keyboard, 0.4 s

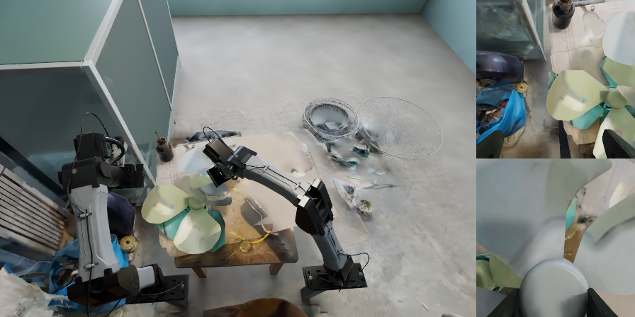R -74 833 497, -27 89 37, 81 0 59, 59. L -348 682 396, -4 88 47, 100 0 7, 92. Camera 987, -1 83 56, 100 1 0

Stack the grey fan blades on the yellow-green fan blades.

R> a42 r7 s41 q3 x40
